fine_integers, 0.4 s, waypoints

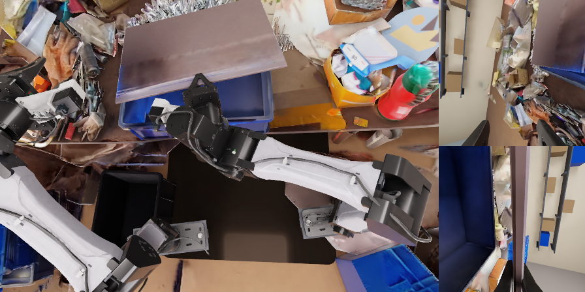R 329 70 284, 96 7 -27, 27 1 96, 7. L 311 323 420, 87 -30 -40, -46 -14 -88, 51. Camera 10 -3 873, 27 8 -96, -11 -99 -11
32892,7030,28432,13782,14659,11156,734,31059,32283,42043,-15688,16496,-13187,5124

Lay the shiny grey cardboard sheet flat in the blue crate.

32564,9138,26653,14554,13808,9908,0,31141,32516,41788,-15782,16506,-13162,5224
